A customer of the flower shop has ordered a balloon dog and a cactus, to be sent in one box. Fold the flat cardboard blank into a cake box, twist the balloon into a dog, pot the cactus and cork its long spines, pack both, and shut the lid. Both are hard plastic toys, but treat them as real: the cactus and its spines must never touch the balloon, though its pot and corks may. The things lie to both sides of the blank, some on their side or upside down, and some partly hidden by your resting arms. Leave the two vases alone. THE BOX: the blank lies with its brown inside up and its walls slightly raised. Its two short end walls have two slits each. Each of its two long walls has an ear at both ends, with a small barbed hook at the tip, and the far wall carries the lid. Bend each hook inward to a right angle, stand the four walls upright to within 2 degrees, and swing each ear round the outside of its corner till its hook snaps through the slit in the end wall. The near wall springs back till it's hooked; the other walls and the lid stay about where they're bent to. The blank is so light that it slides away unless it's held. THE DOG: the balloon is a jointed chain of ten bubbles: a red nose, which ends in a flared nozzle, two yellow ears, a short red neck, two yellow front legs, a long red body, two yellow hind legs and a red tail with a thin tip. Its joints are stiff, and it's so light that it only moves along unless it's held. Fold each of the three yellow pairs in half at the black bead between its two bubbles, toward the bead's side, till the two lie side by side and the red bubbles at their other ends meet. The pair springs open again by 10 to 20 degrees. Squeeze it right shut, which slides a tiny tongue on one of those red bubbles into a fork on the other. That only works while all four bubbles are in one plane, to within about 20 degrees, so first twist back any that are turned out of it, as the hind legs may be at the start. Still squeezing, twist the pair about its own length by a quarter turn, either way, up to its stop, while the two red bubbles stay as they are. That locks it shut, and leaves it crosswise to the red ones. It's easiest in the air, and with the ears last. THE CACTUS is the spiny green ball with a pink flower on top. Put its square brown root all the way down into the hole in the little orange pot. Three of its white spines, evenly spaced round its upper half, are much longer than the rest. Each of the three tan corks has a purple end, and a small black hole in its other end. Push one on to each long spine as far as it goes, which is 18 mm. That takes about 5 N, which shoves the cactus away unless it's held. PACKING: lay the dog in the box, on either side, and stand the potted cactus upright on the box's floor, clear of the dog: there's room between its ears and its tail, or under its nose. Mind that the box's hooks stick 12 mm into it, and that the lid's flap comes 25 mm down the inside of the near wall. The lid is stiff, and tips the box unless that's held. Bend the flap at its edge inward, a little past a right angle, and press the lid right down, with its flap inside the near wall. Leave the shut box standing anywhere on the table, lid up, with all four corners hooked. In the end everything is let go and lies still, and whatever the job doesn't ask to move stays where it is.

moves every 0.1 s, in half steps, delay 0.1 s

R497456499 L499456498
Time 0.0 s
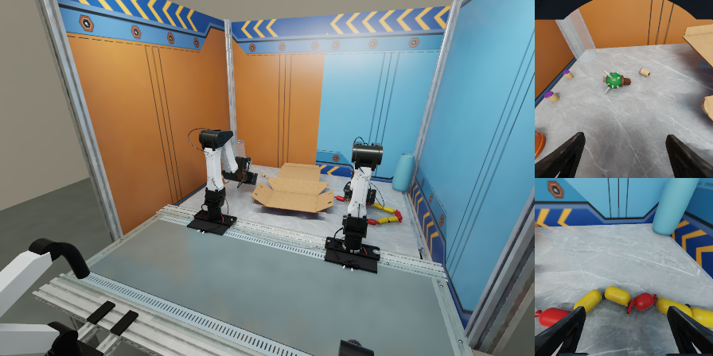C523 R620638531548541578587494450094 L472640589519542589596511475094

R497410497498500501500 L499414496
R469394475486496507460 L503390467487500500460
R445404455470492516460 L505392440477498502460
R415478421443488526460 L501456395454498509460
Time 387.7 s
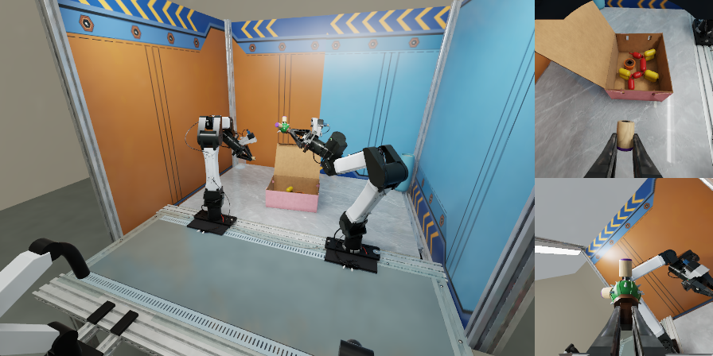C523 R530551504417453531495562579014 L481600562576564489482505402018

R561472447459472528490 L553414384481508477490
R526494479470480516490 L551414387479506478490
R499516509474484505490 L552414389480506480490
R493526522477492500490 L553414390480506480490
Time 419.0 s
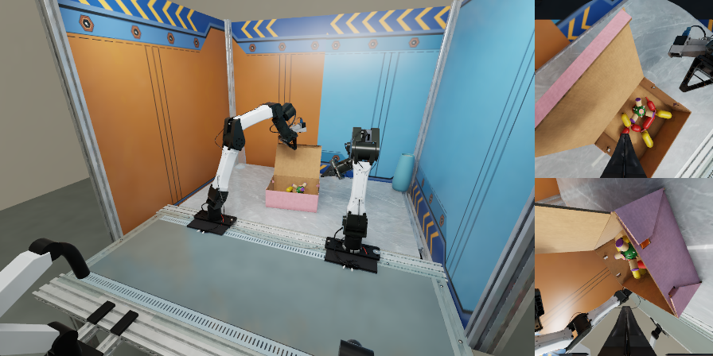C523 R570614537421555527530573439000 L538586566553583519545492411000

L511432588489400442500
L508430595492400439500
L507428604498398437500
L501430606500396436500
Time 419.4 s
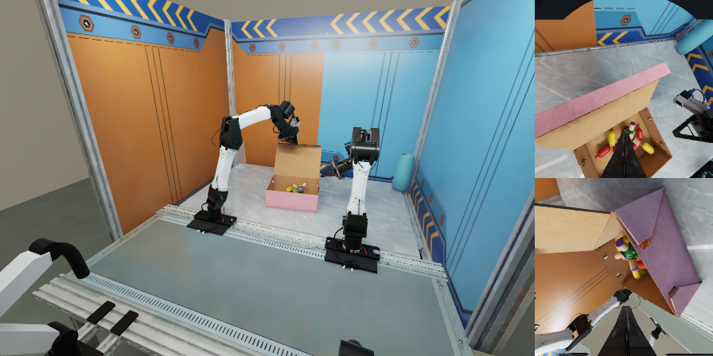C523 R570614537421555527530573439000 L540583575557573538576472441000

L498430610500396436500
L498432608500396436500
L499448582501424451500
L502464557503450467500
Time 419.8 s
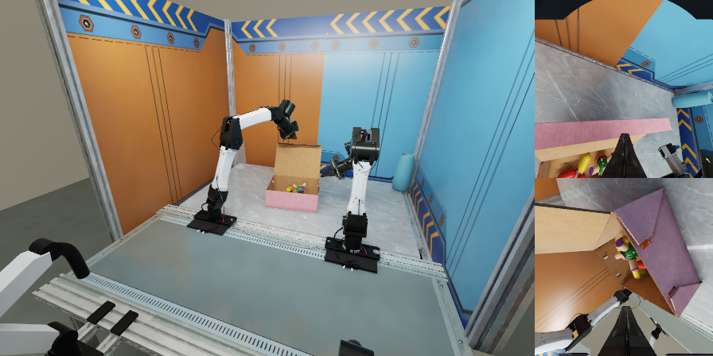C523 R570614537421555527530573439000 L541578587550561561584449482000

L498476535504472482500
L501474525507482489500
L502476523508488493500
L503476520509490495500
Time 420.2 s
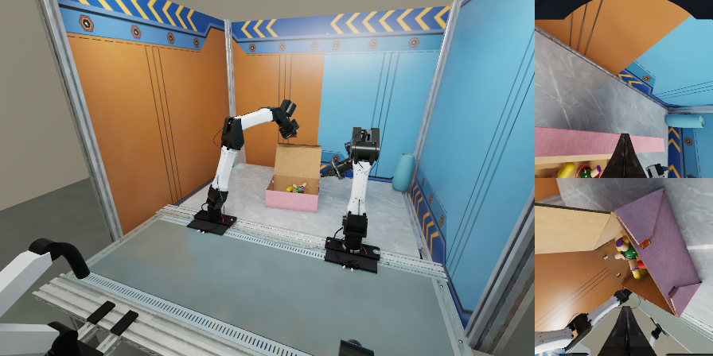C523 R570614537421555527530573439000 L541577591546559567582443494000

L503480518509492495500
L503482518509494496500
L503482518509494496500
L504484516507494497500
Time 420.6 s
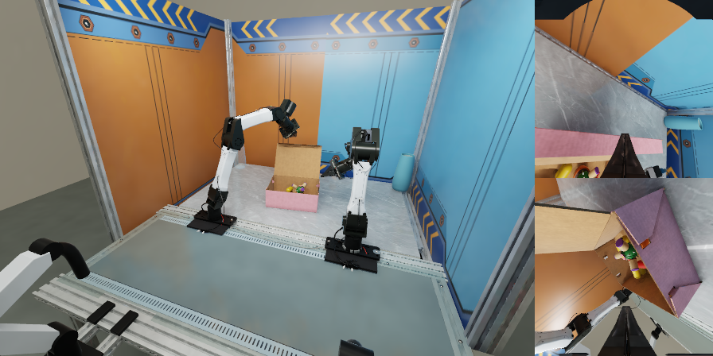C523 R570614537421555527530573439000 L541576591546558568581442495000

L504484516507494497500
L502484516507494497500
L502484516507494497500
L502486516507494497500
L502486516507494497500
L502484516507494497500
L504486516507494497500
L503486514507494497500
L504486516507494497500
L502486516507494497500
L502486516507494497500
L502486516507494497500
L501486515507494497500
L501486515507494497500
L502488512506496498500
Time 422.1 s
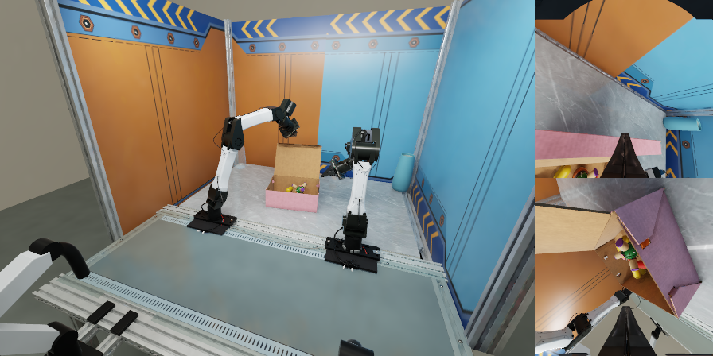C523 R570614537421555527530573439000 L541575592546557568581441495000

L502490512504496499500
L502490512504496499500
L504490509504496499500
L502492510
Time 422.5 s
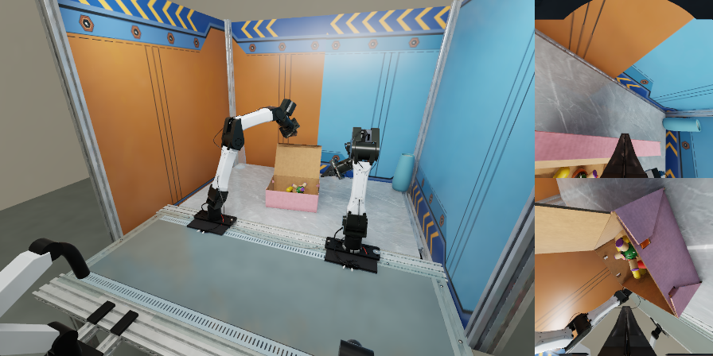C523 R570614537421555527530573439000 L541575592546556569581441494000

L502490510
L502490510504496500500
L501490508
L501490508
L499492509
L499492509
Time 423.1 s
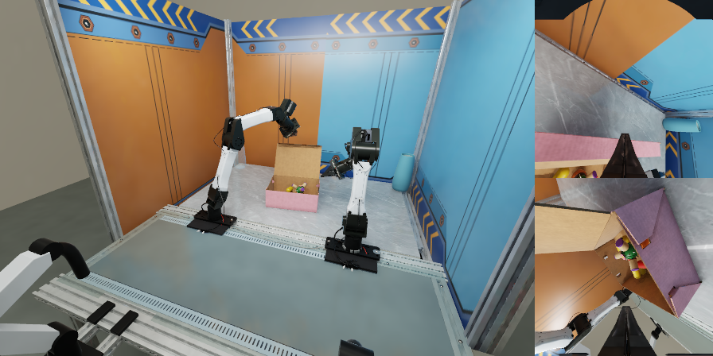C523 R570614537421555527530573439000 L541575592546556569581441495000

L499492509
L499492509
L501492508
L500492506
L500494506
L500494506
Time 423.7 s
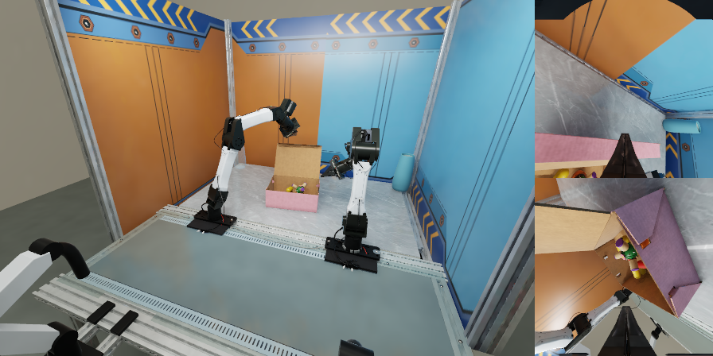C523 R570614537421555527530573439000 L541575593545556570581441495000

L500494506
L500496506
L500496506
L500496506
L502496506
L501496504
L501496504
L500496504
L500496504
L500496504
L500496504
L500496504
R484522504 L510510520
R467544510 L521524533
R459562511 L529536543
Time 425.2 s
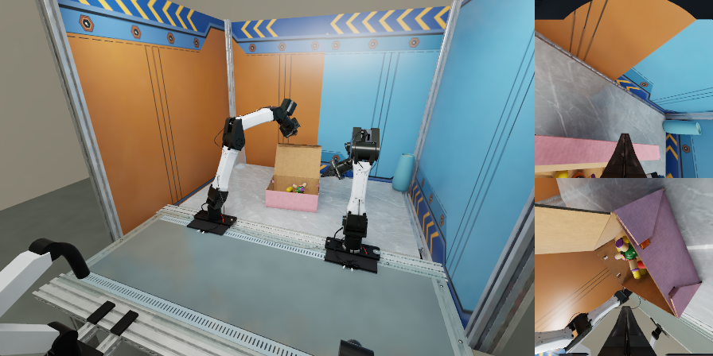C523 R570615537421555527530573438000 L542575594545555570581441495000

R458566514 L535540547
R477558517 L523534532
R491554516 L513524517505502496500
R500562506497502493500 L506508504504502494500
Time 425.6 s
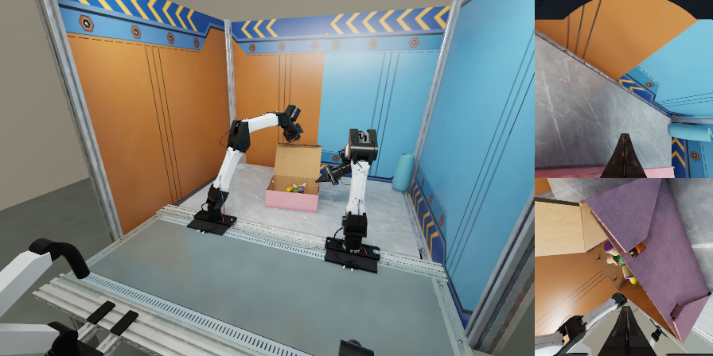C523 R564622537420555526530573438000 L546583599543558570582443497000

R504572494488502490500 L502500499505502496500
R507582485481502484500 L499478498506502493500
R507586480478502481500 L497478497504502494500
R508588476475500479500 L496480495505502496500
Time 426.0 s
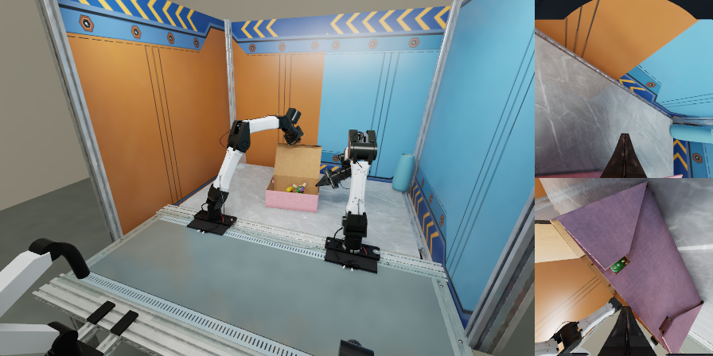C523 R565627538422556526530571437000 L547587600543557570582442496000

R512604470469502475500 L496480495
R514602469469502475500 L496496489500504500500
R514602469469502475500 L495512481495506504500
R515600467469502475500 L495530474490508508500
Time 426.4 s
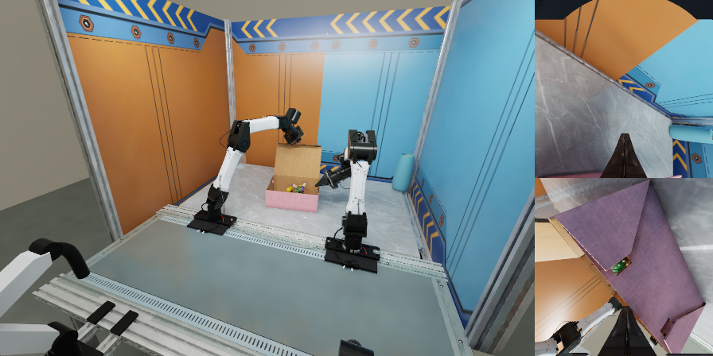C523 R564627538421556526530572437000 L548587600544556570581442496000

R515600467469502475500 L493544469487508511500
R515600467469502475500 L491552465484510515500
R515600467469502475500 L490566461479510518500
R515600467469502475500 L487570443476510522500
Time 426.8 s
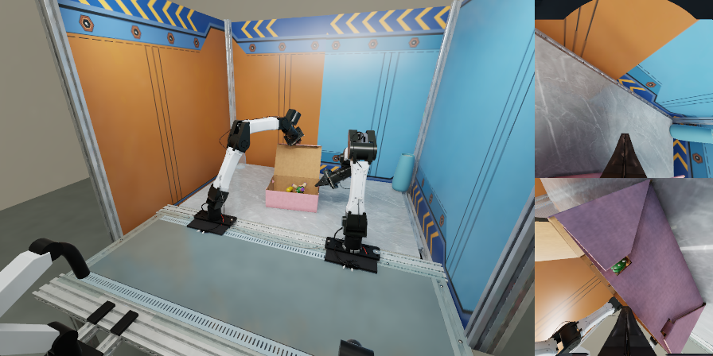C523 R564627538421556526530572437000 L548588600544557570581442496000

R516600468469502475500 L483572425473512525500
R515600467469502475500 L476566402473512525500
R515600467469502475500 L472560385471512526500
R515600467469502475500 L466558376469508526500
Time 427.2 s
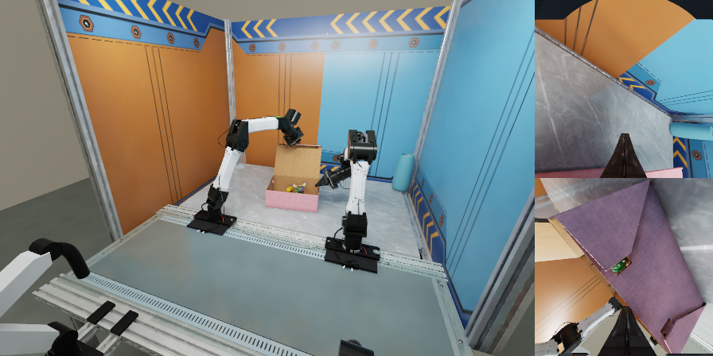C523 R564627538421556526530572437000 L547588596544557569582442496000

R515600467469502475500 L463556377470506528500
R515600467469502475500 L458560381470506528500
R516600468469502475500 L455560380470506528500
R516600468469502475500 L451562382470504528500
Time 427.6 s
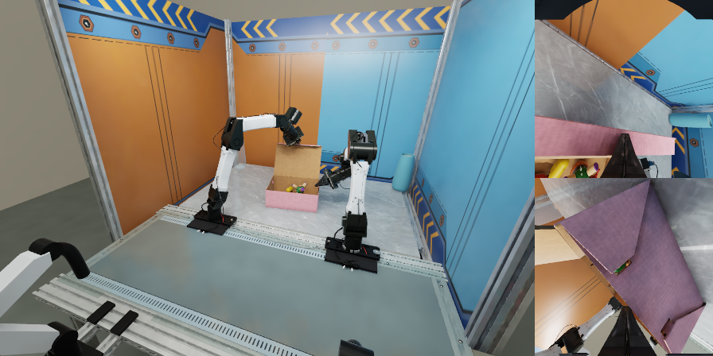C523 R564627538421556526530572437000 L545586582543561566583445497000

R515600467469502475500 L452552388475502524500
R515600467469502475500 L451524403484496515500
R515600467469502475500 L450498412492494507500
R515600467469502475500 L450492418494492502500
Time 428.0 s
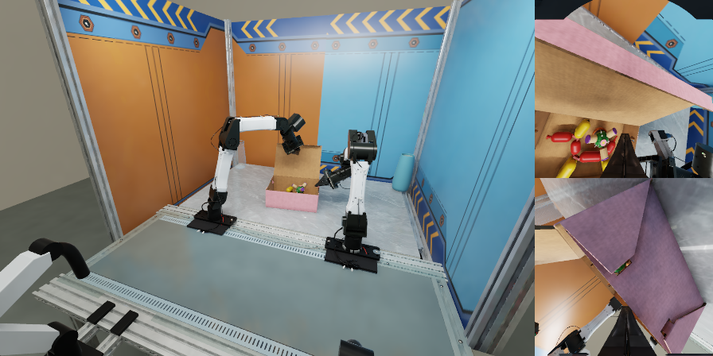C523 R564627538421556526530572437000 L542595566537574556589455500000

R515600467469502475500 L452500422497492503500
R515600467469502475500 L450516425495492504500
R515600467469502475500 L450526429494492507500
R515600467469502475500 L459520453496492506500
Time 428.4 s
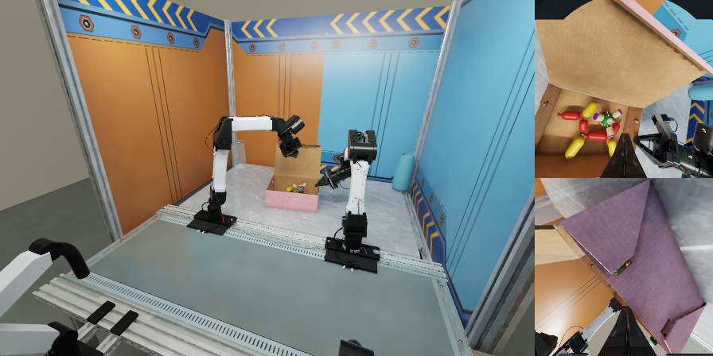C523 R564627538421556526530572437000 L538596553537575555589455501000

R515600467469502475500 L460518462495492504500
R515600467469502475500 L459518464497492503500
R515600467469502475500 L457520460496492506500
R515600467469502475500 L467508470497494503500
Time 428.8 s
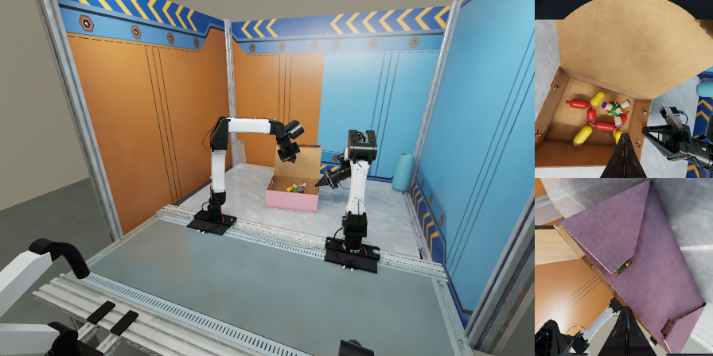C523 R564627538421556526530572437000 L534600546534577553590457504000

R516600468469502475500 L470506477499494503500
R515600467469502475500 L467512480500496504500
R515600467469502475500 L468514478500496504500
R515600467469502475500 L473510478
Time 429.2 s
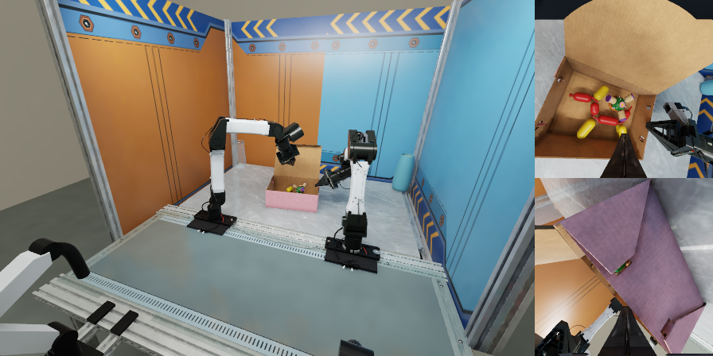C523 R564627538421556526530572437000 L533602543533578553591458506000

R515600467469502475500 L476508481
R515600467469502475500 L477506483
R515600467469502475500 L477506485
R515600467469502475500 L478502487
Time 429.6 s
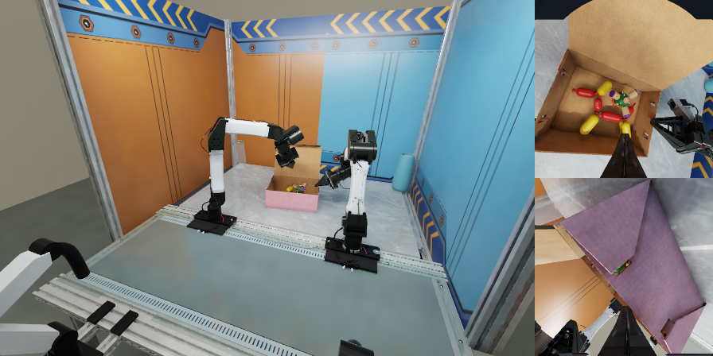C523 R564627538421556526530572437000 L532605540532579552591459506000

R516600468469502475500 L478500491
R515600467469502475500 L479496495
R515600467469502475500 L480494497
R515600467469502475500 L480494497
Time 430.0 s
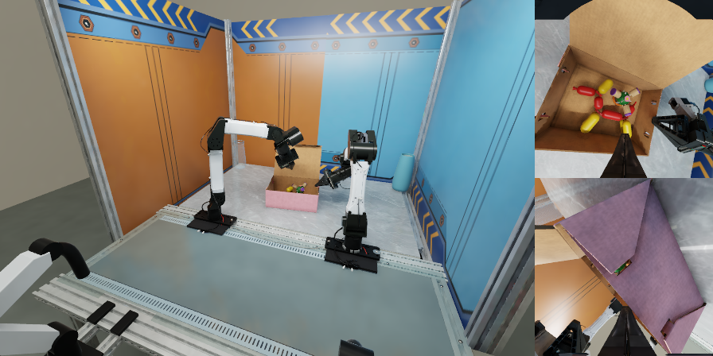C523 R564627538421556526530572437000 L532605539532579552591459507000

R515600467469502475500 L480496497
R515600467469502475500 L480496497
R516600468469502475500 L480494497
R516600468469502475500 L480496497
R515600467469502475500 L480496497
R515600467469502475500 L480496497
R515600467469502475500 L480496497
R515600467469502475500 L480496497
R515600467469502475500 L484496497
R515600467469502475500 L489498498
R516600468469502475500 L491504499
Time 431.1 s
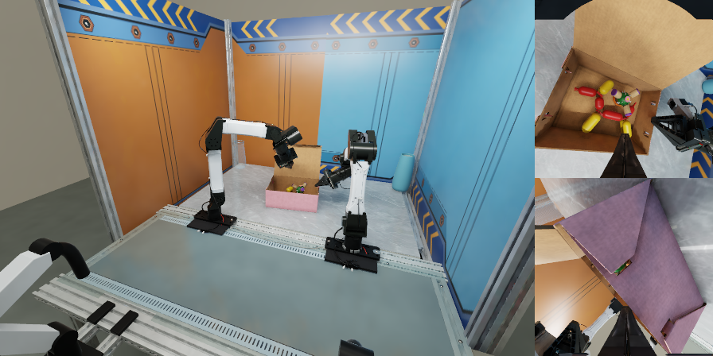C523 R564627538421556526530572437000 L530604539533578554590457507000

R516600468469502475500 L493506498498500505500
R515600467469502475500 L493506498498500505500
R515600467469502475500 L493506498
R515600467469502475500 L495506498
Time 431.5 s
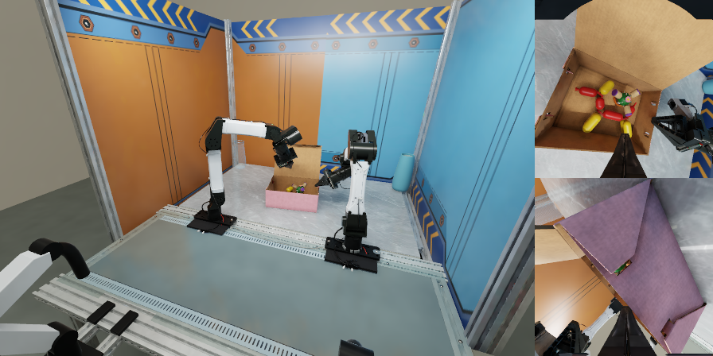C523 R564627538421556526530572437000 L530604539532578554590458507000

R515600467469502475500 L495504498
R515600467469502475500 L496504500
R515600467469502475500 L496504500
R516600468469502475500 L496504500
R515600467469502475500 L496504500
R515600467469502475500 L496504500
R515600467469502475500 L496504500
R515600467469502475500
R515600467469502475500
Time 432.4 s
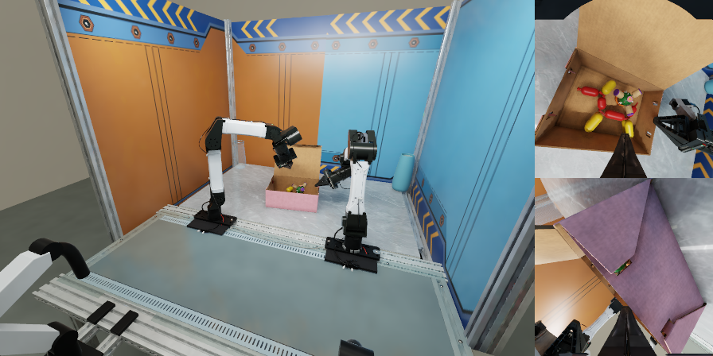C523 R564627538421556526530572437000 L529604539531578553591459507000

R515600467469502475500
R515600467469502475500 L525490527502486478530
R515600467469502475500 L549478556507474457530
R516600468469502475500 L565464582510464436519
R516600468469502475500 L569458598513458427500
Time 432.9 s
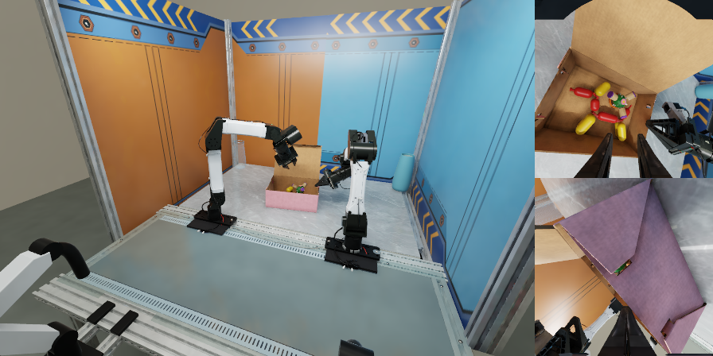C523 R564627538421556526530572437000 L532603542536575556585450512029

R515600467469502475500 L564448602515456422500
R515600467469502475500 L561442601516456417500
R515600467469502475500 L551436601515458415500
R516600468469502475500 L542432600517460415500
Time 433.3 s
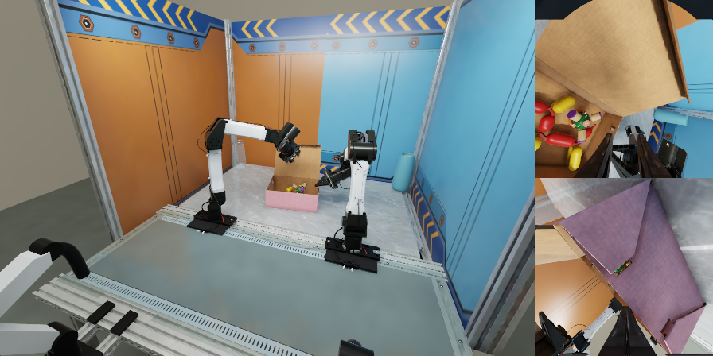C523 R564627538421556526530572437000 L539596556545556569558423524030

R515600467469502475500 L528426596516462413500
R515600467469502475500 L518420594518462412500
R515600467469502475500 L514440565514474435500
R515600467469502475500 L513460540509484456500
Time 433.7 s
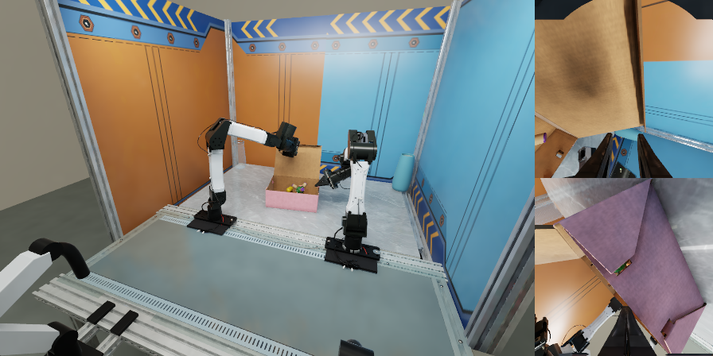C523 R564627538421556526530572437000 L542588569547533582521406527030

R515600467469502475500 L513478518505494474500
R515600467469502475500 L511492513505498485500
R515600467469502475500 L511500511504498492500
R515600467469502475500 L510504509502498495500
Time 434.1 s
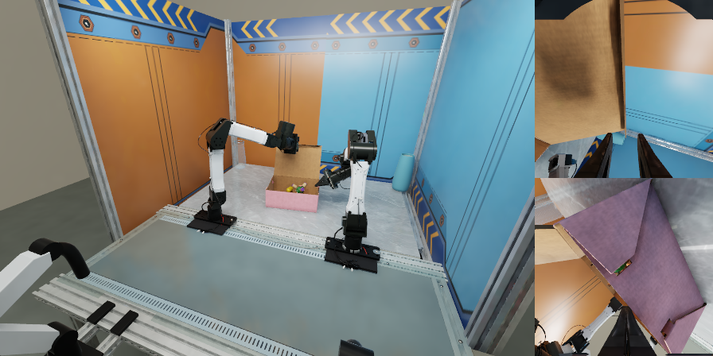C523 R564627538421556526530572437000 L542583572547525584508403525030

R515600467469502475500 L510506509
R516600468469502475500 L510506509
R515600467469502475500 L512506508
R515600467469502475500 L512506508
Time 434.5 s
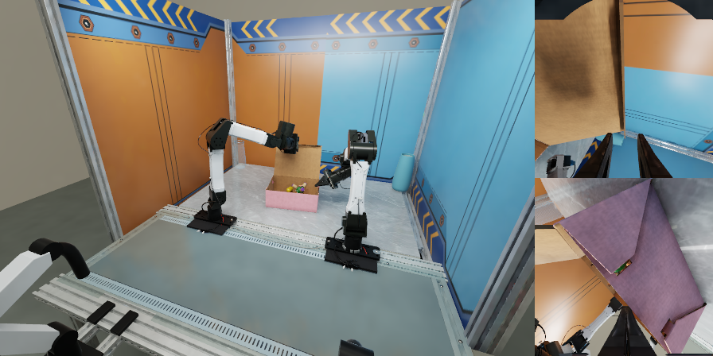C523 R564627538421556526530572437000 L542583572547525585507403525030

R515600467469502475500 L512506508
R516600468469502475500 L512506508
R515600467469502475500 L512506508
R515600467469502475500 L509504507
R515600467469502475500 L507498506
R515600467469502475500 L507498506502500495500
